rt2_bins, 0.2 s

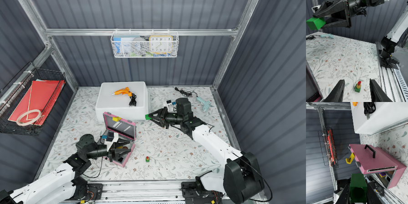R 289 -55 240, 30 90 -31, -14 -28 -95, 21. L 157 63 183, 19 -97 -13, -97 -21 13, 38. Camera -133 -60 867, 64 0 -77, -2 -100 -1

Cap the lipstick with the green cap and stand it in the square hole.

0 116 130 132 135 128 137 216 137 121 137 122 127 134 144
